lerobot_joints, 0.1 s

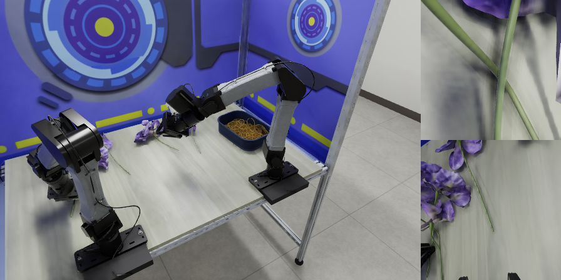R joints 63 84 60 -18 22 67, 241 33 192, 64 46 -62, 0 -81 -59, 27. L joints 22 86 36 -22 15 39, 274 373 16, 37 -13 -92, -33 -94 0, 24. Camera -581 316 765, 70 -41 -58, -51 -86 0
{"right_j1.pos": 63.3, "right_j2.pos": 84.2, "right_j3.pos": 60.2, "right_j4.pos": -17.7, "right_j5.pos": 21.6, "right_j6.pos": 66.8, "right_grip.pos": 29, "left_j1.pos": 22.0, "left_j2.pos": 86.3, "left_j3.pos": 36.0, "left_j4.pos": -21.8, "left_j5.pos": 15.0, "left_j6.pos": 38.8, "left_grip.pos": 26}

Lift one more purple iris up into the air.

{"right_j1.pos": 65.5, "right_j2.pos": 85.0, "right_j3.pos": 65.1, "right_j4.pos": -19.9, "right_j5.pos": 25.1, "right_j6.pos": 69.2, "right_grip.pos": 30, "left_j1.pos": 21.3, "left_j2.pos": 87.3, "left_j3.pos": 36.3, "left_j4.pos": -21.9, "left_j5.pos": 13.9, "left_j6.pos": 38.1, "left_grip.pos": 26}
